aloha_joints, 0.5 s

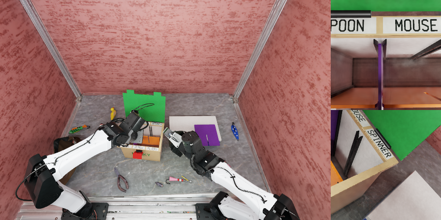R joints 39 60 38 -6 7 -25, 286 -100 198, 76 46 -46, 64 -63 44, 40. L joints -42 88 74 -47 -18 -32, 312 85 171, 54 -9 -84, -12 -99 2, 25. Camera -117 -56 892, 63 0 -77, 0 -100 1
[-0.726, 1.543, 1.297, -0.817, -0.312, -0.550, 0.28, 0.681, 1.039, 0.672, -0.110, 0.118, -0.435, 0.44]

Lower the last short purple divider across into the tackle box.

[-0.729, 1.539, 1.478, -1.015, -0.330, -0.560, 0.29, 0.773, 1.107, 0.289, 0.395, 0.752, -0.935, 0.45]
